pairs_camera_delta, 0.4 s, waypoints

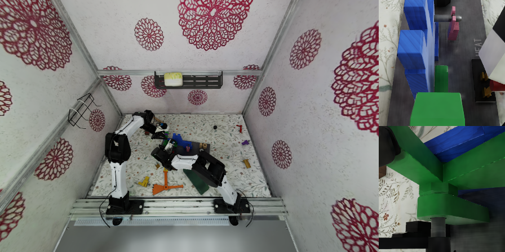R -182 168 915, -28 -22 94, 80 49 35, 16. L -164 80 911, 75 52 42, -18 76 -63, 14. Camera 887, 0 -64 -77

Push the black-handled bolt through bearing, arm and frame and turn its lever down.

R: position x=+0 y=+0 z=+0 rotation rx=+0.1 ry=-0.1 rz=+0.1 grip=-16 | L: position x=+0 y=+0 z=+0 grip=+12
